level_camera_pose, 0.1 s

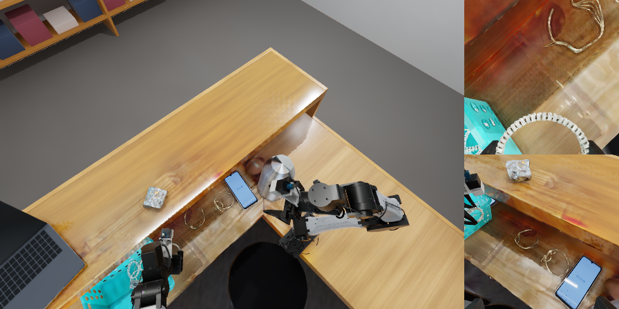R 115 706 208, -83 52 23, 27 1 96, 79. L -221 938 78, -2 87 49, 100 4 -3, 63. Camera 1092, 0 89 45, 100 0 0
R529676302417552523527501596079 L445734270498587549600504497063

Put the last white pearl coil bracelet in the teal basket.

R529676302418552523527501596079 L442732264504586550599502487057
